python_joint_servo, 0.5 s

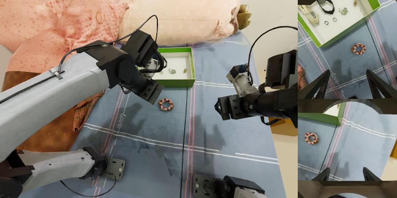R joints -2 70 56 -56 -9 -20, 266 -214 151, 36 14 -92, 33 -94 -2, 82. L joints -28 85 70 -56 1 -3, 286 73 155, 28 -17 -95, -44 -90 3, 86. Camera 64 -5 565, 41 15 -90, 17 -98 -8
right.servo_j([-0.033, 1.214, 0.978, -0.972, -0.151, -0.344])
right.gripper.move(0.082)
left.servo_j([-0.493, 1.485, 1.220, -0.981, 0.014, -0.050])
left.gripper.move(0.086)

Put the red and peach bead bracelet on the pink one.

left.servo_j([-0.478, 1.455, 1.188, -0.996, 0.034, -0.040])
left.gripper.move(0.087)
